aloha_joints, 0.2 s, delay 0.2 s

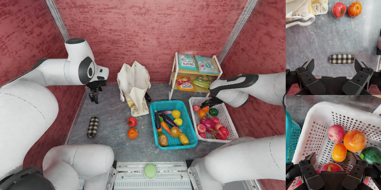R joints 22 -13 -43 -158 11 150 -91, 385 -406 131, 12 22 -97, 27 -94 -18, 72. L joints 1 -41 0 -152 0 111 45, 333 309 318, 1 -1 -100, -100 -2 -1, 85. Camera -115 71 870, 64 -2 -77, -1 -100 1
[0.010, -0.723, 0.003, -2.650, -0.006, 1.941, 0.784, 1.00, 0.379, -0.223, -0.759, -2.755, 0.197, 2.612, -1.585, 0.85]

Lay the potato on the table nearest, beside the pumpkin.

[0.010, -0.723, 0.003, -2.650, -0.006, 1.941, 0.784, 1.00, 0.320, -0.435, -0.528, -2.830, 0.127, 2.291, -1.101, 0.85]
